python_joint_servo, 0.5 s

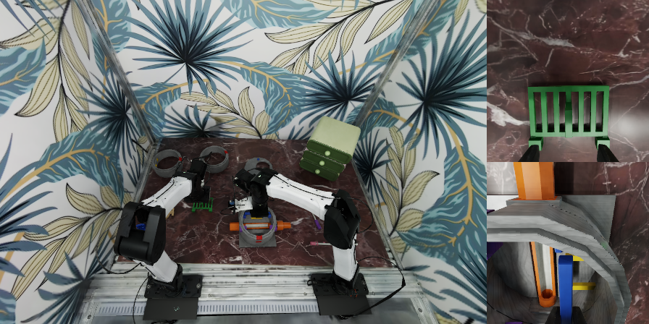R joints 51 115 97 -72 1 -40, 246 -8 107, 0 -1 -100, 100 2 0, 7. L joints -13 94 62 -44 -3 -13, 327 239 70, 21 0 -98, -1 -100 0, 43. Camera -99 68 890, 61 -2 -79, -1 -100 2
right.servo_j([0.892, 2.004, 1.701, -1.257, 0.022, -0.700])
right.gripper.move(0.007)
left.servo_j([-0.219, 1.644, 1.079, -0.770, -0.060, -0.219])
left.gripper.move(0.043)

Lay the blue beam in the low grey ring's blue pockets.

right.servo_j([0.887, 2.017, 1.675, -1.217, 0.020, -0.701])
right.gripper.move(0.000)
